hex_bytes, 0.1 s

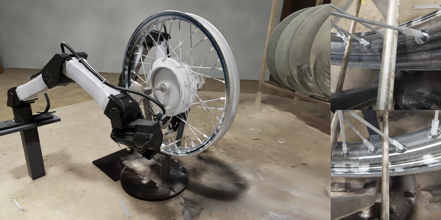R -22 374 663, 46 61 65, 73 17 -67, 7. L 42 380 850, -10 55 -83, -69 56 46, 16. Camera 593, 1 33 95, 100 -3 0

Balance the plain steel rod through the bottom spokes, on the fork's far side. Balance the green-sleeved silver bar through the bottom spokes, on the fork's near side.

80780781480E805806FFF7EB7F6825800800800FFF
